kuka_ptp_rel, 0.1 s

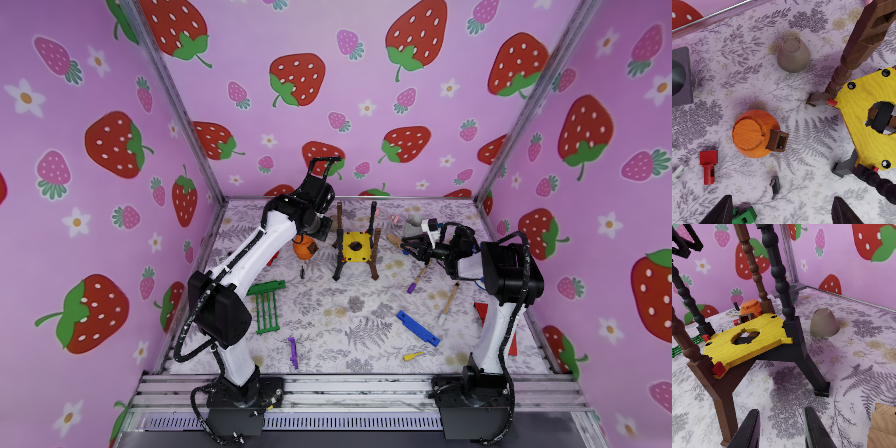R joints -5 120 51 54 -75 1, 424 -178 118, 34 94 -8, 90 -35 -25, 27. L joints -29 101 102 -60 -12 -4, 399 123 238, 52 -6 -85, -33 -93 -13, 59. Camera -124 55 882, 64 0 -77, 0 -100 -1

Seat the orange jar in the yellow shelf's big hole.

R: GRIP(27.4)
L: PTP_REL {A1 0.65, A2 1.90, A3 2.51, A4 -1.77, A5 0.74, A6 -3.34}
L: GRIP(59.4)
